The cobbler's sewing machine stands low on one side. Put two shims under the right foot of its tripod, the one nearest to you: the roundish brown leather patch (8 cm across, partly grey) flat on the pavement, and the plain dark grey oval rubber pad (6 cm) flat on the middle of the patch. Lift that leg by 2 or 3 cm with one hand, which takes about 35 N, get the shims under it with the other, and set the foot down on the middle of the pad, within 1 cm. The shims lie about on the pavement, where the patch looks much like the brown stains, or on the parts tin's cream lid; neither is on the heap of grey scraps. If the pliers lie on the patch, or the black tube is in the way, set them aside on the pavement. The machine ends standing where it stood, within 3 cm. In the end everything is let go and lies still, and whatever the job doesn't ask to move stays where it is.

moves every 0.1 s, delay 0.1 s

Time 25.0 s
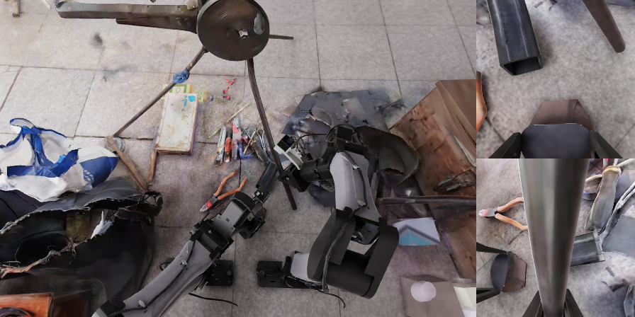C567 R530684313440579514560532573017 L514700291545579542571497429063

R494489501502500504490 L510492513510500496490
R495489501502501504490 L507490511509500497490
R495489501502501504490 L505488509507500498490
R495489501502501504490 L502490506505500499490
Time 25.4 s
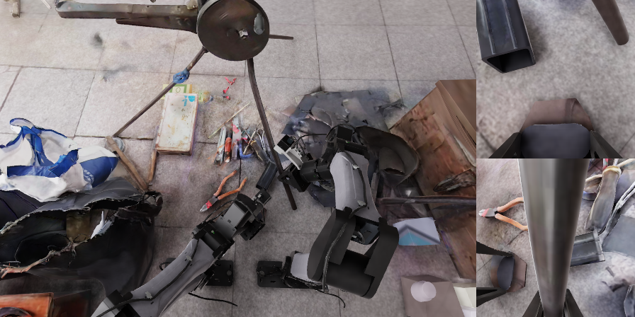C567 R530684313440579514560532573017 L515702290546579541570497429063

R494489501502500504490 L501492503504500500490
R494489501502500504490 L501492503504500500490
R495489501502501504490 L500492504504500501490
R495489501502501504490 L500492504504500501490
R495489501502501504490 L500492504504500501490
R494489501502500504490 L500492504504500501490
R495489501502500504490 L500492504504500501490
R495489501502501504490 L501492503504500500490
R495489501502501504490 L501492504504500500490
R494489501502500504490 L502492505504500499490
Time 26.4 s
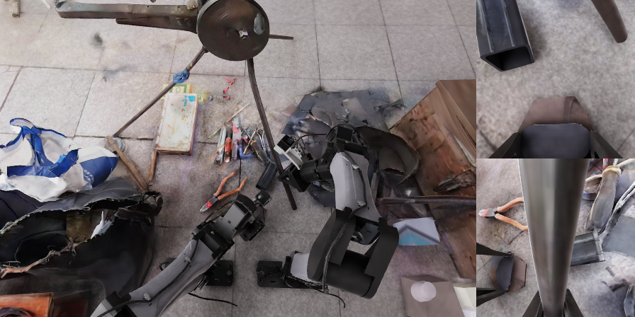C567 R530684313440579514560532573017 L514702290545579541569498428063

R495489501502500504490 L502492507504500499490
R495489501502500504490 L502492507504500499490
R495489501502501504490 L502492507504500499490
R495489501502500504490 L503492506504500499490
R495489501502500504490 L503492506504500499490
R495489501502500504490 L503492507504500499490
R494489501502500504490 L502492507504499499490
R494489501502500504490 L503492507504499499490
R495490501502500504490 L503492507504499499490
R495489501502501504490 L503492507504499499490
R495489501502501504490 L503492507504499498490
